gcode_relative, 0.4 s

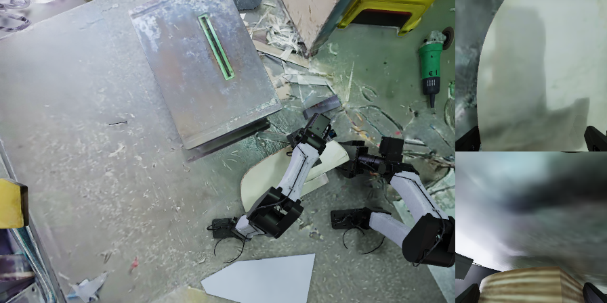R 245 -179 27, 32 55 -77, -95 17 -27, 93. L 267 -30 64, -7 -24 -97, -93 -34 15, 95. Camera 192 263 1072, 10 -1 -100, -7 -100 0

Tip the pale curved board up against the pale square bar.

T1 G91 G1 X-6.7 Y-1.1 Z7.1 A1.2 B-7.3 C-0.9 S89.8
T2 G91 G1 X-9.8 Y-2.6 Z18.0 A1.3 B-2.7 C0.2 S94.6
